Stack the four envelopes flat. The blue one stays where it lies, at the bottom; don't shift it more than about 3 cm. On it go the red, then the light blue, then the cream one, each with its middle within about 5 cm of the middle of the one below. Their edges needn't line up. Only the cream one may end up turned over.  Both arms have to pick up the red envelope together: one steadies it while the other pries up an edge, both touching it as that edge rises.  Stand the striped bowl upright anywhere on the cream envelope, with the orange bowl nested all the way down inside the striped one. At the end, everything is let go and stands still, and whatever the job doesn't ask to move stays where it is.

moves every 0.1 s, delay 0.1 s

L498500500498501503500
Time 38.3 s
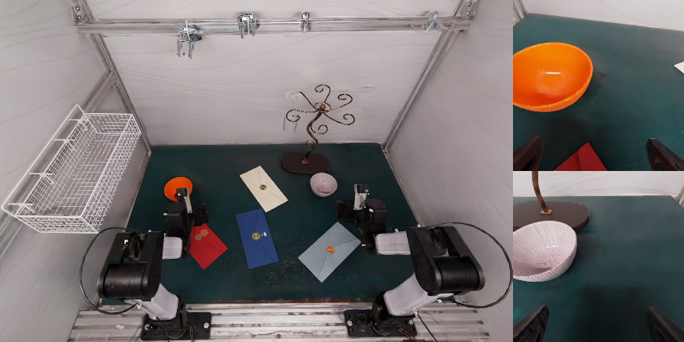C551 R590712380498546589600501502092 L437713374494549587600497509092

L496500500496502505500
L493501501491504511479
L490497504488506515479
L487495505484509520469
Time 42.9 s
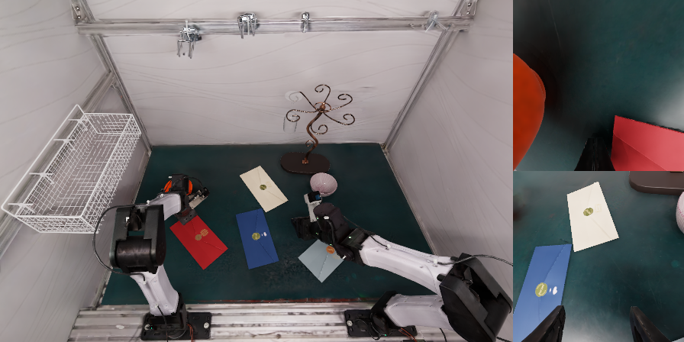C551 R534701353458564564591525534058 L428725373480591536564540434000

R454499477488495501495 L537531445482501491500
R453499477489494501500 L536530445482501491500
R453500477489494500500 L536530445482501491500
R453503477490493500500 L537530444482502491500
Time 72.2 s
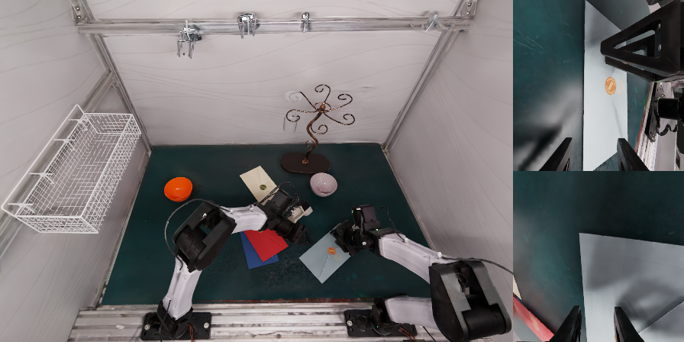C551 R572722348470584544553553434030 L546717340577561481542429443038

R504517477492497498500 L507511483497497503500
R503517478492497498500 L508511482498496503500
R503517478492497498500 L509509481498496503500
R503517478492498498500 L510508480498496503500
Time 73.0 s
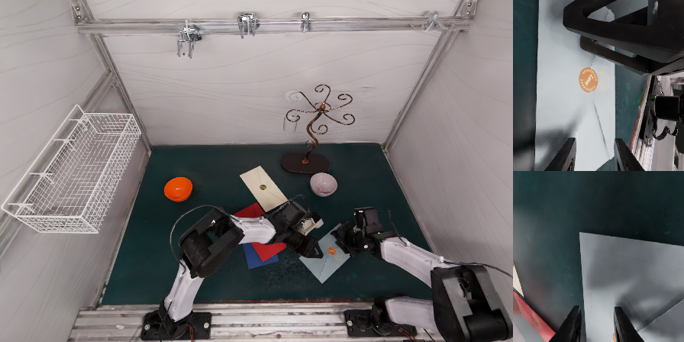C551 R572722348470584545553554435030 L554719329576561479541429443025

R503516478492498498500 L491514505499497502475
R503516478492498498500 L489517506499497503483
R502510484494498499500 L489517504498497503495
R501503490497498500500 L489515503498497504500
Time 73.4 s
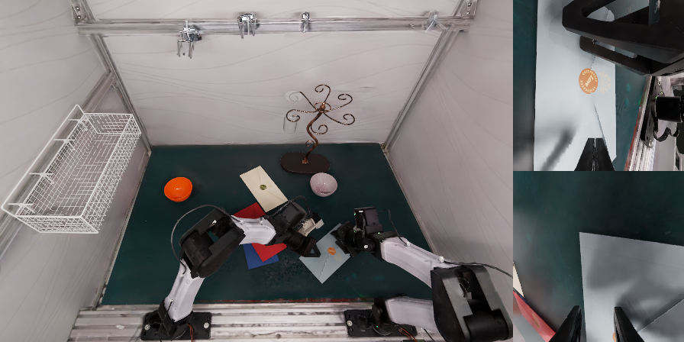C551 R572722348470584545553554435030 L553721330576561479542429444000

R501496487495498499512 L490513501498498504500
R501489484493498498512 L491511499498498504500
R506474480489497495513 L489506498497499504500
R509460482488496494507 L487502498497499505500
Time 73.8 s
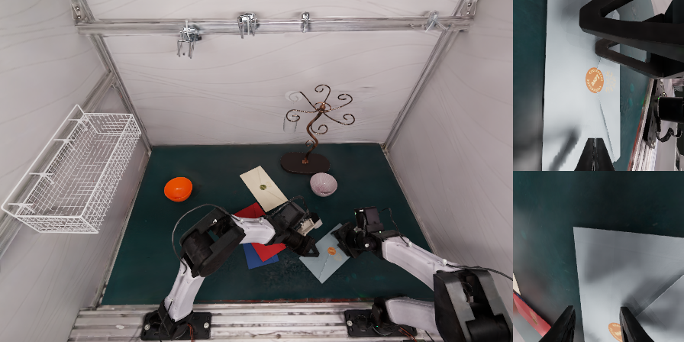C551 R573721344471589537554547430044 L553721330576561479542429444000

R513443495491496493500 L485490499496499506500
R518436503493496492500 L485476501497499505500
R519443508495497492500 L487461507
R519452510495497492500 L490449511501499499500
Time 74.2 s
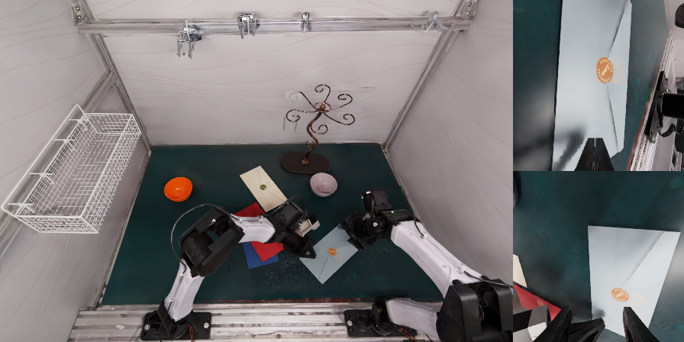C551 R578702346478593530558538428048 L550720330572565477547429447000

R513468511497497494500 L493452512503499497500
R509475514501498496500 L494462510502499497500
R503484511503498498500 L493478505
R501488509504498499500 L494487502
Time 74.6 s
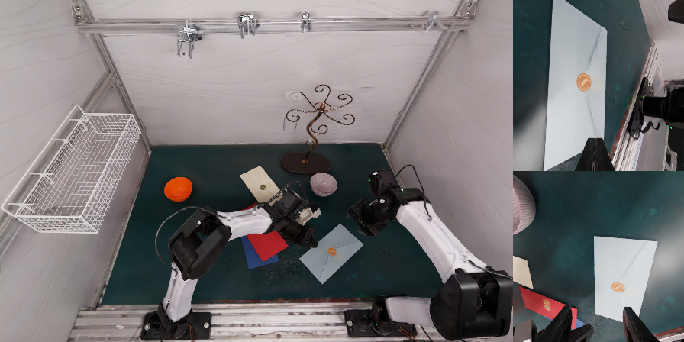C551 R581695348483595524560530426048 L550708334575563479544429445000

R499490509505498500500 L494490500
R499490510506498501500 L495489500
R499489512507499501500 L496489501
R498489512507499501500 L496488501
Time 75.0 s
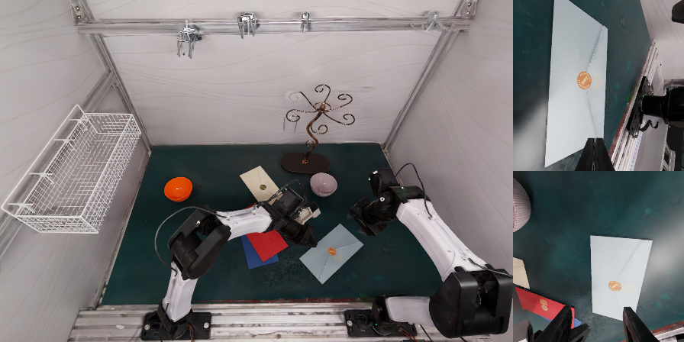C551 R582695348483596523561528426048 L549709334574564478545429446000

R498490512507499501500 L497489502
R498492510506499501500 L497492501
R498495507504499501500 L498497501
R498496504503499501500
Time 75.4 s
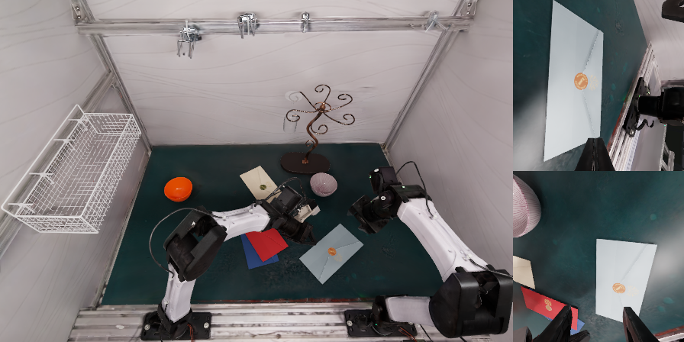C551 R582693350483595527561531427048 L549705334575563480544429445000

R499497502 L499503499
R499498501 L499503499
L500502499
L500502499
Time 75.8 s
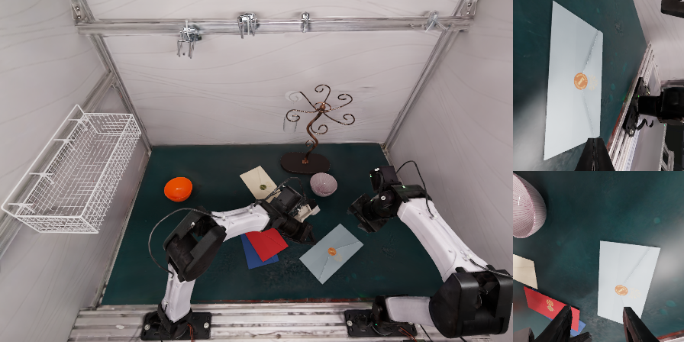C551 R582693351483594528561533428048 L549705334575563480544429445000

L500502499
L500502499
L500502499
L500502499
L500502499
L500502499
L500502499
L500502499
L499502500
L499502500
L499502500
R495506497497500499500 L495502501499499499514
R491511496494500498500 L491501502498499498512
R482521492488501497508 L484500505496499496532
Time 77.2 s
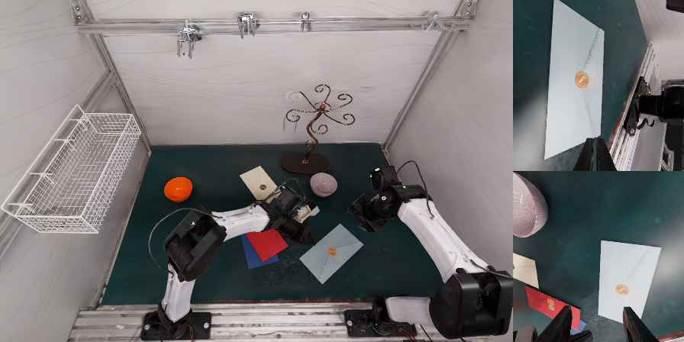C551 R581693351482594528561533428048 L547707333574563478545429447012

R474531489481501495508 L481493509495499493522
R469540485475502493511 L484490509496499491513
R468544482472503491508 L489489506497500491500
R474542482474504491505 L495490503499501492500
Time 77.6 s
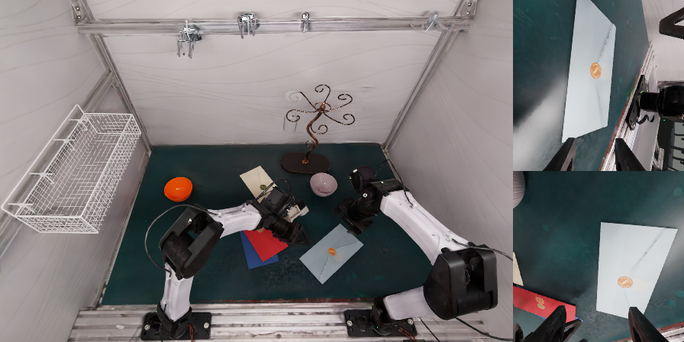C551 R570702349484598509565517426062 L540709336577559477545424454035

R481540482477504491500 L499491501500502494500
R490532484482505492500 L501490502501501495500
R494526486486504493500 L501490502502501496500
R497519488490503494500 L501491503502501496500
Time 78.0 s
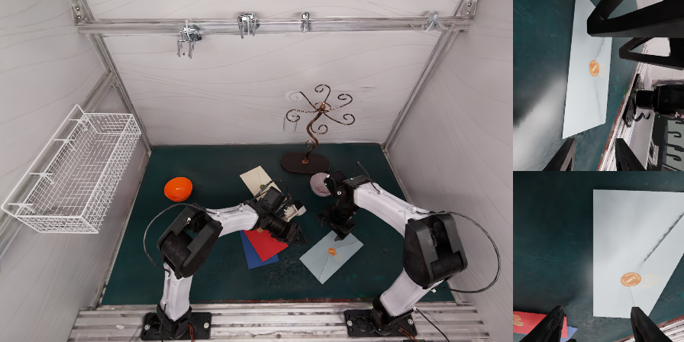C551 R564713347489599492564501423063 L540709335578557475542422455035

R498515489492502495500 L501492503502501497500
R500511490494501495500 L501492503502500497500
R501509491494501496500 L501493502502500497500
R502507492495501496500 L501493502
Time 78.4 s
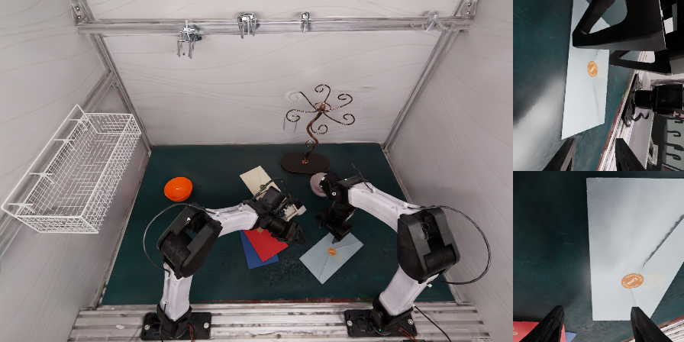C551 R563715346490599489563498423063 L540708336579556475541421454035

R502507492495501496500 L500496501
R502507491495501496500
R502507491495500496500
R503506492496500496500
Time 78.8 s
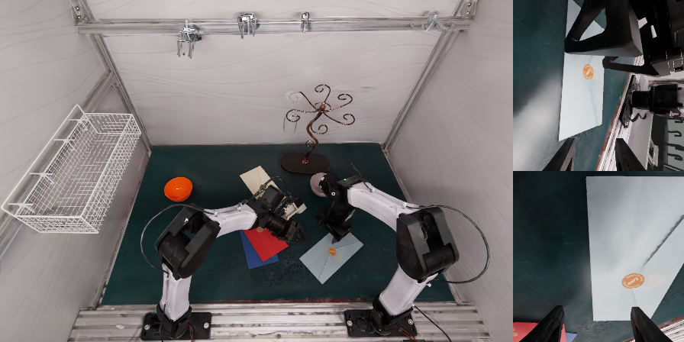C551 R562716346491599488563497422063 L540706336580554476539421453035

R504504493497500497500
R504502495498500498500
R503502496
R502502496
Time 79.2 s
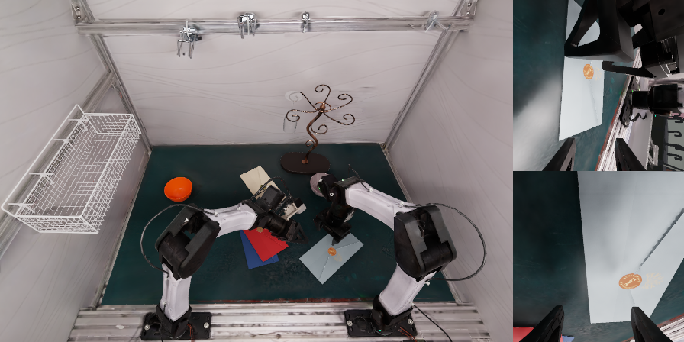C551 R563716345493599486563494422063 L540707336580555476539421453035

R502502497
R501502498
R501502498
R501501498
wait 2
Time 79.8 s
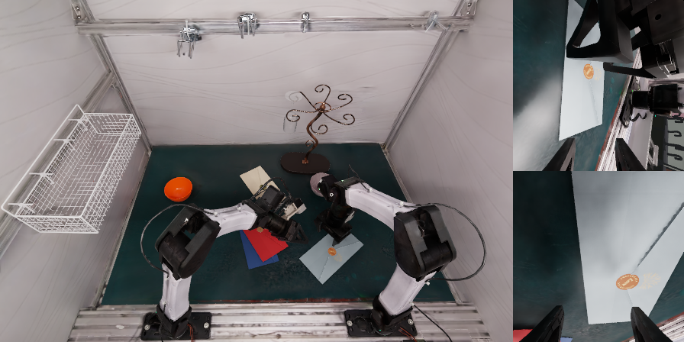C551 R563717344493599485563493422063 L540707336580555476539421453035

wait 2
R499500501 L499501500499502501500
R497500501 L498502501499504501500
R497506501501500501500 L499502504499505501500
R496511502 L501502507500504501500
R496516502 L503506507499503501500
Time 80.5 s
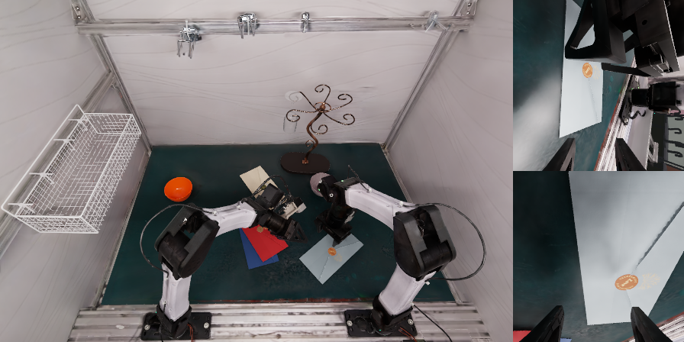C551 R563718343494599484563492423063 L540704337580554475537421451035

R495518504 L502512504498502502500
R494516505503500501500 L502514502498502502500
R494513506503500501500 L502514502
R495511506503500502500 L503513502
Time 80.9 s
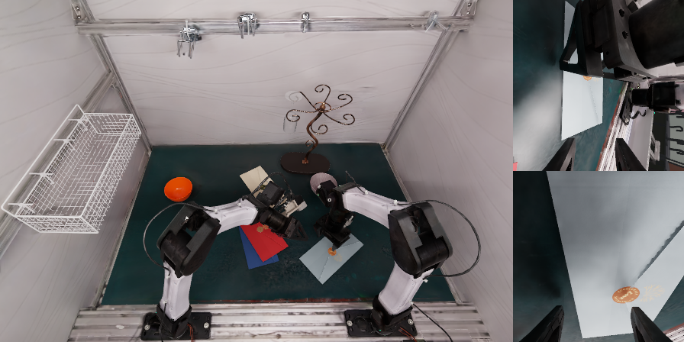C551 R563723342494598483563490423063 L540705338579555474537422450035

R497510504503501502500 L503513502
R499510500502501501500 L503514502
R500510498501500501500 L504515502
R501512496500500500500 L504516502
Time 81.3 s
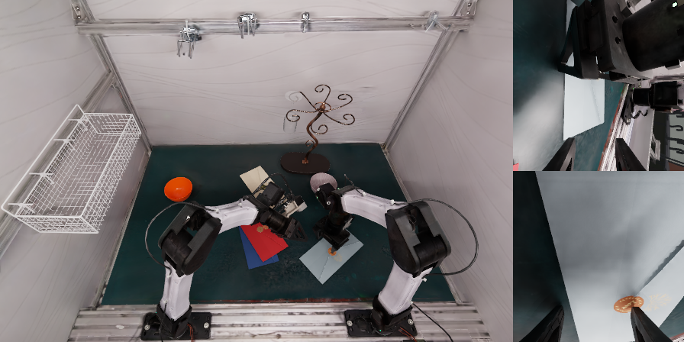C551 R563725341494598483563491423063 L540707338579555473537422450035

R502515493 L504518501
R506514489497500499495 L504519500
R509514485496500498495 L503520499
R511513483495500498491 L503522497
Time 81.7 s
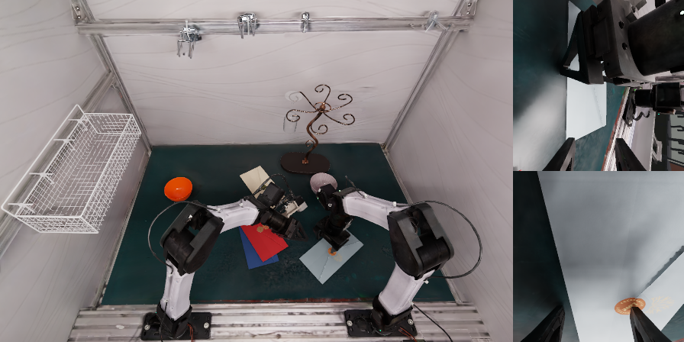C551 R563725342493599486563494423059 L541708339580554474537422449035

R512512479494500497494 L502524496
R511512481494500498491 L502524496497500502500
R510512482495500498494 L501524497497500502500
R508512485496500500490 L502523497497500502500
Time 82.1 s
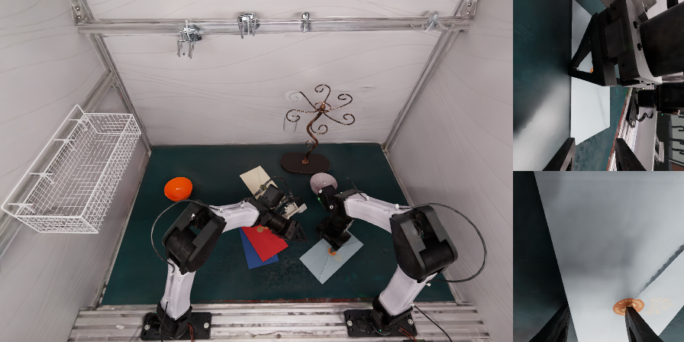C551 R564726341492599489564496423049 L540711339580554474536422449035

R500500500500500500500 L500500500500500500500
R500500500500500500504 L500500500
R500500500499500499505
L501500498
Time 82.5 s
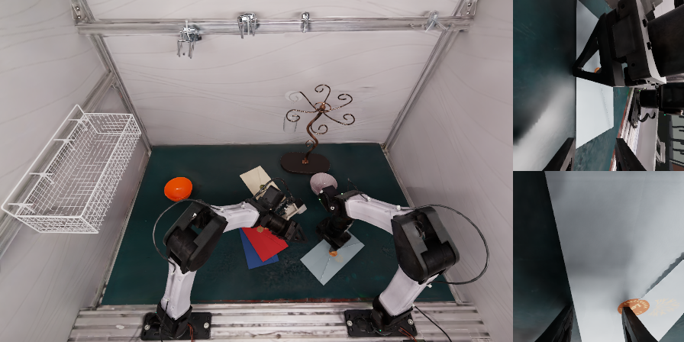C551 R563725341491599489563497423050 L541711339580554474536422449035

R507507491495500498500 L502507495498501501500
R514513482491500496500 L503515493497501502500
R511513484494500498493 L503517493497501502500
R508512487496500499493 L502519494497500502500
R505511491500499503492 L502521494496500502500
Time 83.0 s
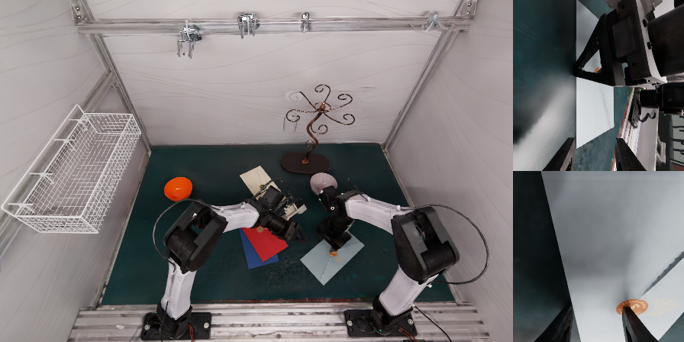C551 R564725341491599490563498423046 L541712339580554475536422448035

R503510494503499506493 L503522494496500502500
R502509495507499509493 L503522494496501503500
R501508496509499510495 L503522493496501503500
R501507495511498512494 L503520493496501503500
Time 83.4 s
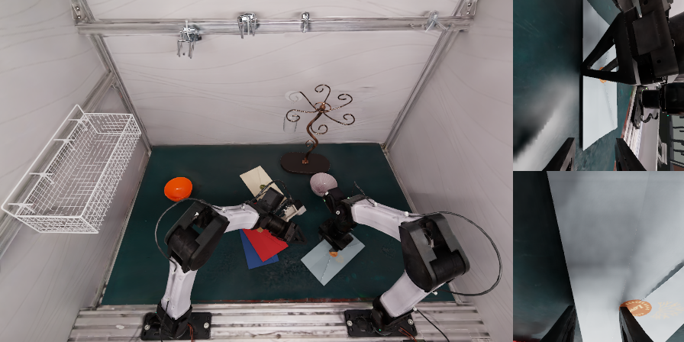C551 R564725341483598499563510423039 L540714338580554474536422449035

R502507494513498513500 L503519493496501502500
R503507491513498513495 L502519493496501503500
R503506490513498513500 L502520492496501503500
R504507487511498511494 L502519492496500503500
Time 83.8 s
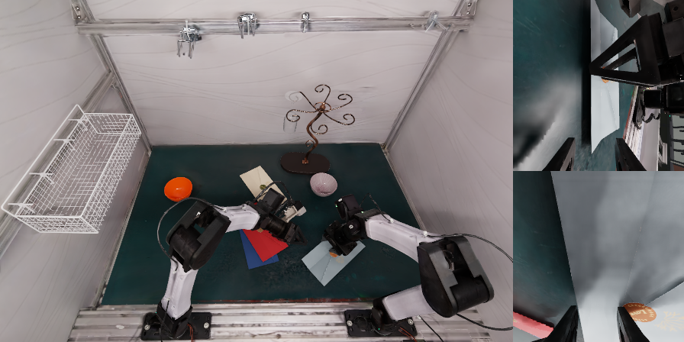C551 R564723341468593517560533427036 L541715338580554474536422449035

R505508485510498511495 L502518493496500503500
R509512480506499508495 L503517491496500503500
R512516475502500505500 L505516490496501503500
R511517476497500501500 L504517490496501503500
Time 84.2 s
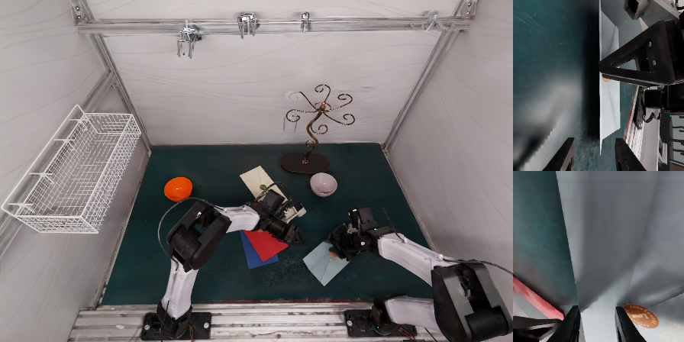C551 R564721341456584532554553435032 L541716338580554474536422449035

R511518476493500498500 L503516491496500503500
R510519477490500496500 L502516494496500503500
R510519477490500496500 L501516494496500503500
R510519477490500495500 L502515495497500503500
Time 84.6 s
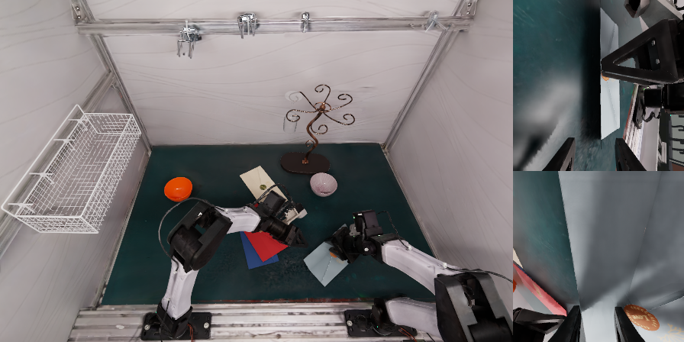C551 R564721340454582534553556436031 L541716337580553474536421449035

R510519477490500495500 L502515495497500503500
R510519477490500495500 L502514495497500503500
R510519477490500495500 L501509497
R510519477490500495500 L500504499
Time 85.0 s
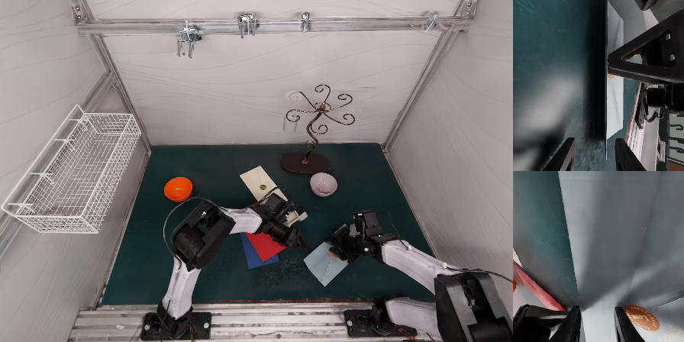C551 R564721340454582534553556436031 L542720335579554471537421452035

R510519477490500495500
R510519477490500495500
R510519477490500495500 L504500498
R510519477490500495500 L508500495501498500500
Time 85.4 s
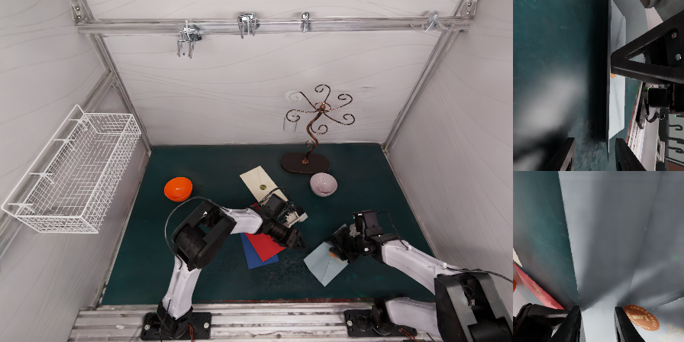C551 R564721340454582534553556436031 L542720335579555472538421452035

R510519477490500495500 L512499490
R510519477490500495500 L513499487
R510519477490500495500 L515496486
R510519477490500495500 L516494485
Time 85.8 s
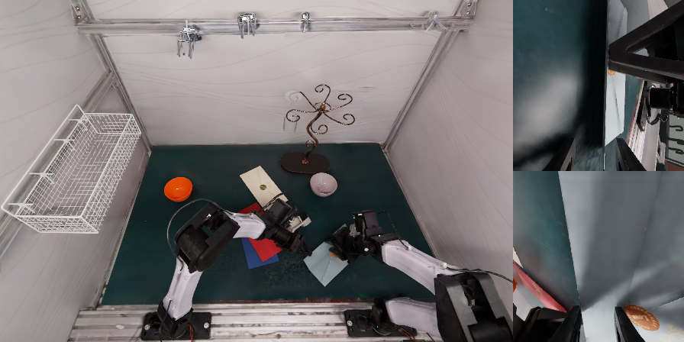C551 R564721340454582534553556436031 L546721330578555472539421452035

R510519477490500495500 L512494487
R510519477490500495500 L508495488502500499500
R510519477490500495500 L502498496501500499482
R510519477490500495500 L497501501501500500482
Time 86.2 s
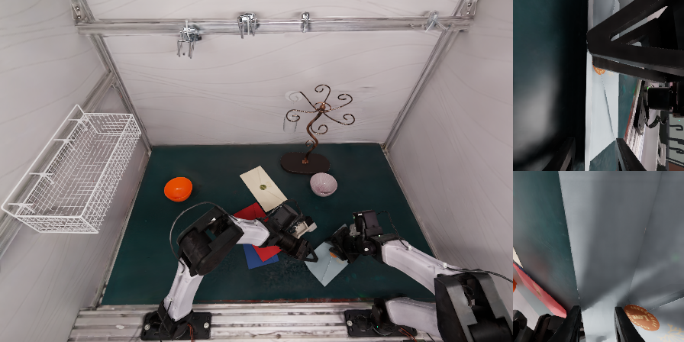C551 R564721340454582534553556436031 L549722326579554471537421451027

R510519477490500495500 L495504504501500500473
R510519477490500495500 L494506507501500500482
R509513482491501496500 L496502505500501499494
R507508487493501497500 L497501504
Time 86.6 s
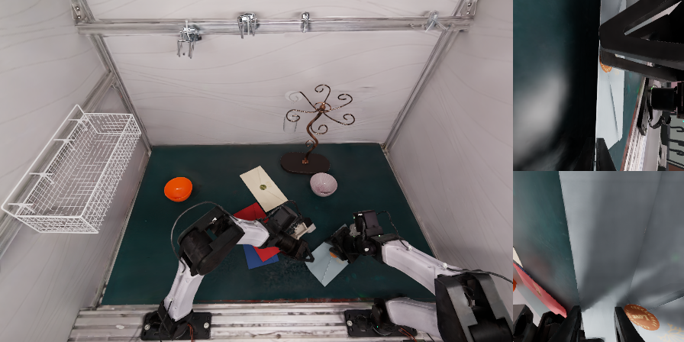C551 R564721340454582534553556436031 L549723326578555472539421452002

R507500484491501497512 L497501502
R507493481489500496512 L496502502500501500500
R510476479486499494513 L494497501500501501499
R513460480486498493506 L493493502499500503499
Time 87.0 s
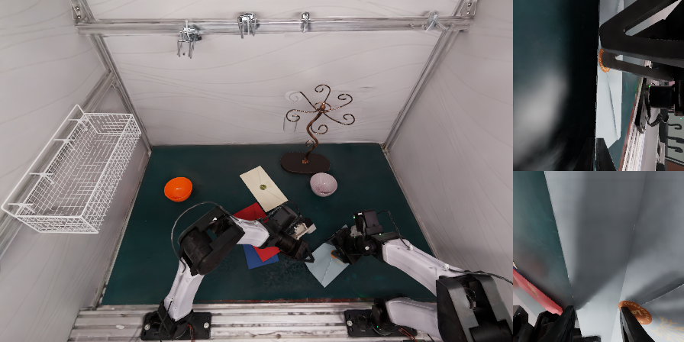C551 R566721336457587525554547431045 L549723325579554470537420452002

R517444492489498492500 L490482504499500504499
R521435501492498492500 L489470505499500504499
R522442507493498492500 L488458509
R521453509493498492500 L489451513501499501499
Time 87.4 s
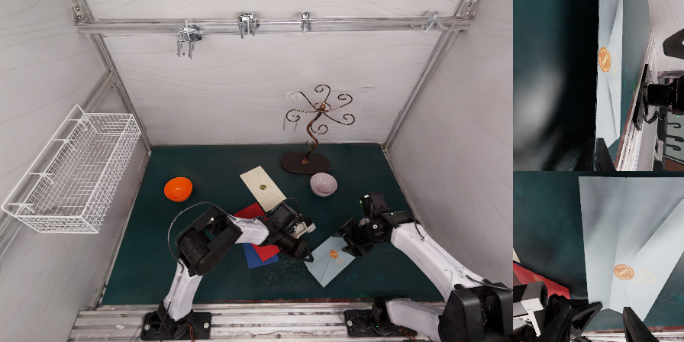C551 R571702338464591518557537427048 L547718326577556469539421453002

R515469510495498495500 L492455515502499498499
R510476513500499497500 L494462515503499497499
R506484509 L496472510503500497499
R503488507504499499500 L498477507503501497499
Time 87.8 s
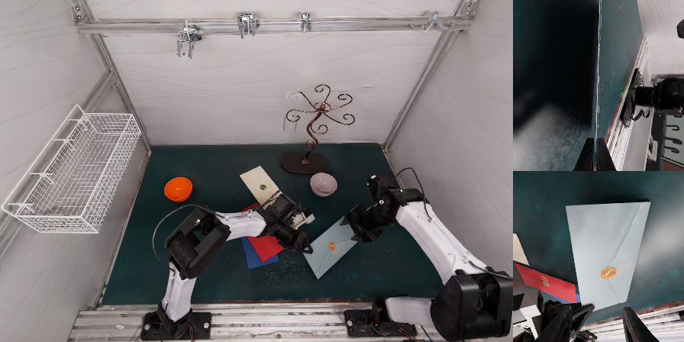C551 R575695341468594513559530425048 L546711329577557471541421454002

R502490507504499500500 L499478505504501496499
R501491508505499500500 L500478505504501496499
R500490510505500501500 L500478506504501496499
R500490511506500501500 L500478506504501496499
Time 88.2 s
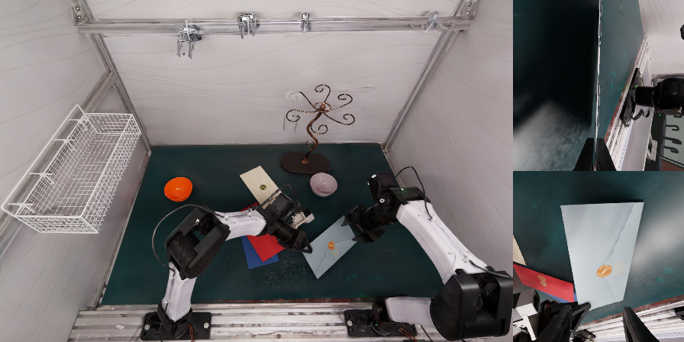C551 R575695340469594512560529425048 L545711329577557470541421454002

R500491510505500501500 L501480505504501496499
R500495507504500501500 L501485504503501496499
R500497504 L500494501
R500499502
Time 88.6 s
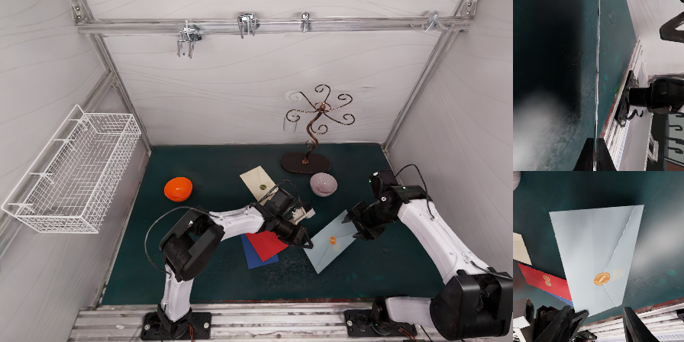C551 R575693342469594514559531426048 L545705331579555472538422451002

R499499502 L500502499
R499499502 L500502499
L500502499
L500502499
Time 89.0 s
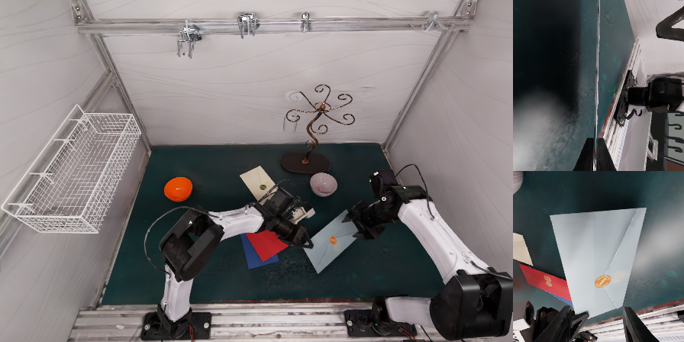C551 R575693342469594515559532426048 L545705331579555472537421451002

L500502500
L500502500
L500502500
L500502500
L500502500
L500502500
L500502500
L500502500
L500502500
L500502500
L500502500
L497501498500496501499
L494501496500493501499
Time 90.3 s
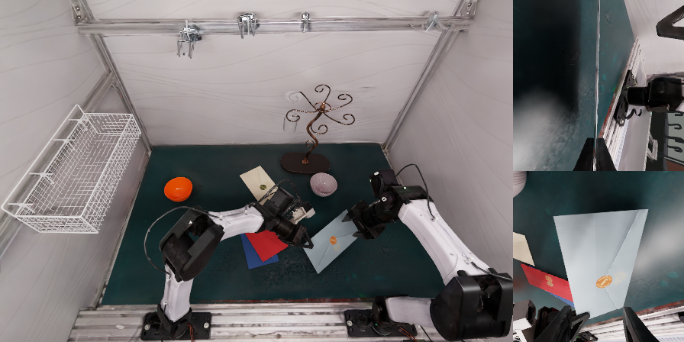C551 R575693343469594516559532426048 L545705331579555472537421451002

L488498489500487501499
L485490486501482500499
R493501500501497499500 L484479481503475498499
R486502502502495498500 L485473479504470497499
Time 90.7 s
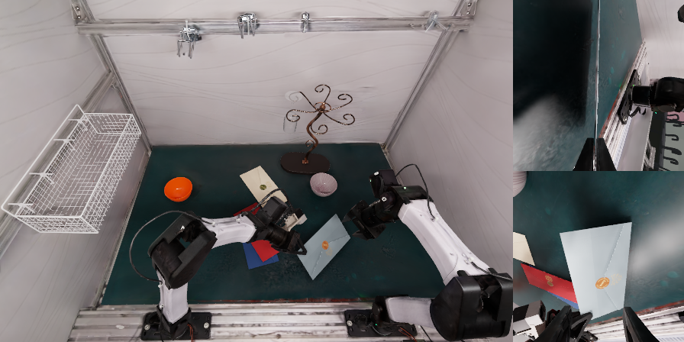C551 R575692343468594516559533426048 L538707324580557480546421459002

R472502501504491496500 L484474482504465497499
R462503500506488494500 L482476488504462497499
R453502497509486491500 L480480498503459498499
R449501497510485490500 L477485504502458498499
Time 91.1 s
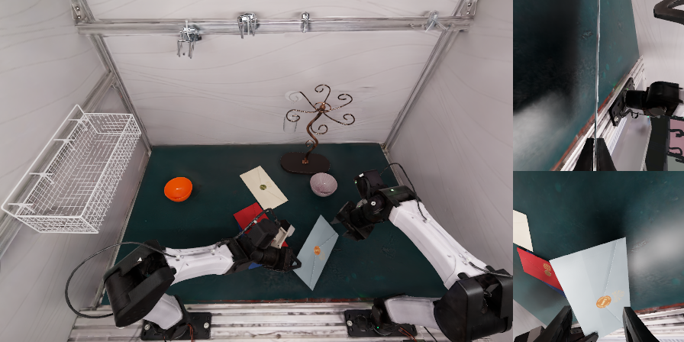C551 R562692341468593515571534439048 L532701313582557505555422470002

R445500499512485489507 L474490512501457498499
R443499503513485489507 L470494517501456499499
R440498512516484488506 L466499524501454499499
R439498517518482489500 L461502529501454500499
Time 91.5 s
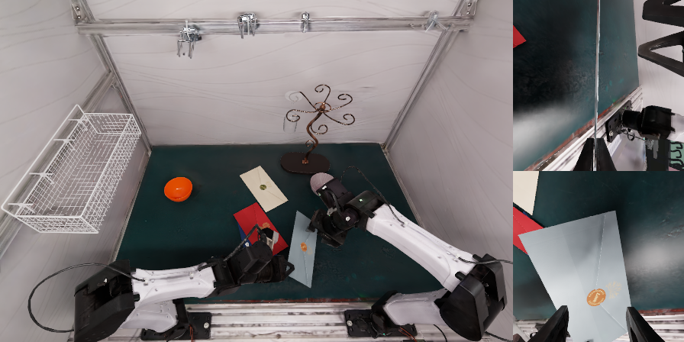C551 R542693336473595516587532462055 L527698312576556532562422489002

R441501527520480488500 L456510536501452501499
R444503534521478488500 L453515541502452501499
R451507545522475487505 L455517540502456501499
R456510552522474487505 L458519537502460501499
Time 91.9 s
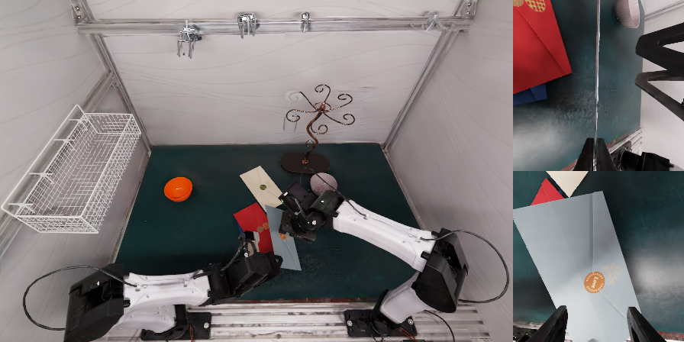C551 R522695341477594524596527488058 L517701321557556560562422514002

R466514560522473487505 L466517529502468501499
R472517565521473488500 L471514522503473500499
R480520569520474488500 L477508516503480500499
R485521574520475489500 L482505512504484500499
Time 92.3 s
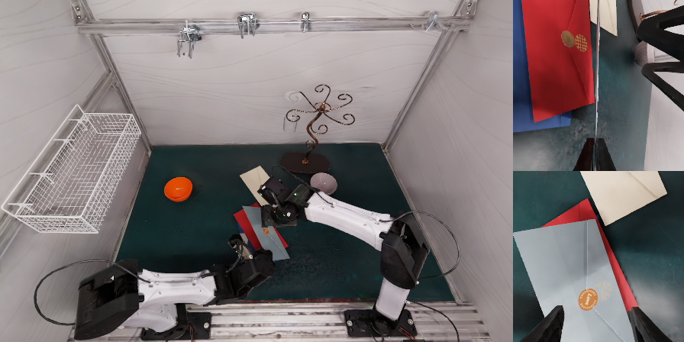C551 R512701356479592532597517517062 L511706326541558571558424529002

R490523577519476489500 L486502509504488500499
R491525577519476490500 L488502507503491500499
R492525569518479491500 L489501506503493501499
R492524560516481492500 L490501505503494501499
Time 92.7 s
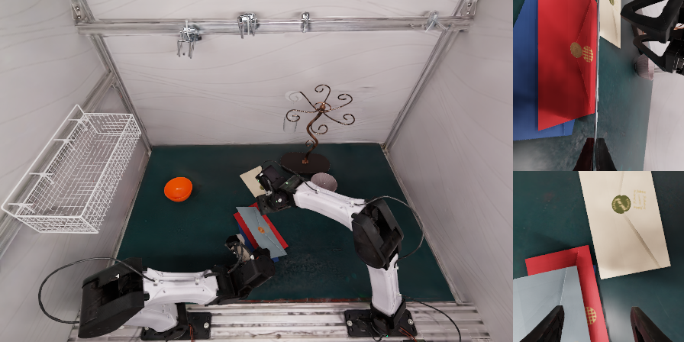C551 R510710377478589540592505539062 L510707327538557573555423531002

R492519546514484493500 L490501504503495501499
R490514538512487495500 L490501504503495501499
R492509528510491496500 L491501504503495502499
R493507522508494497500 L495499503502497501499
